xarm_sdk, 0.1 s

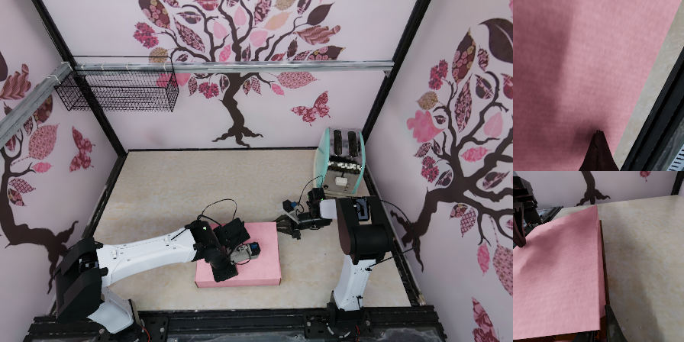R 292 -128 76, -1 96 -27, 100 -1 -8, 11. L 142 19 84, 4 -18 -98, -95 -30 2, 0. Camera -143 -54 879, 65 -2 -76, -3 -100 0
right.set_servo_cartesian([292.5, -127.6, 76.3, -162.9, -73.3, 73.0])
right.set_gripper_position(102)
left.set_servo_cartesian([142.3, 19.4, 83.9, 179.0, -10.4, -72.1])
left.set_gripper_position(0)

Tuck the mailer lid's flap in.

right.set_servo_cartesian([290.1, -139.0, 79.0, -162.9, -73.3, 73.2])
right.set_gripper_position(159)
left.set_servo_cartesian([143.1, 20.2, 79.9, 179.2, -9.9, -72.0])
